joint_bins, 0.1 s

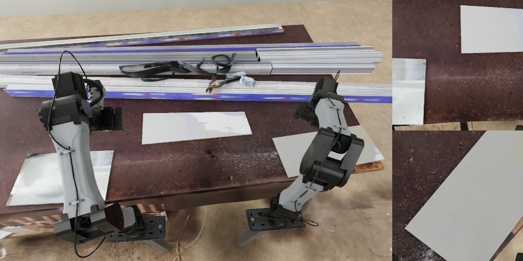R joints -26 96 76 -48 12 15, 335 -465 217, 24 -36 -90, -70 -71 9, 92. L joints 13 76 98 -83 7 11, 276 303 395, 49 -1 -87, 0 -100 1, 92. Camera -142 37 970, 53 -3 -84, -7 -100 -1

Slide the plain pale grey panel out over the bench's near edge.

127 136 131 131 132 135 255 128 128 128 128 128 128 255
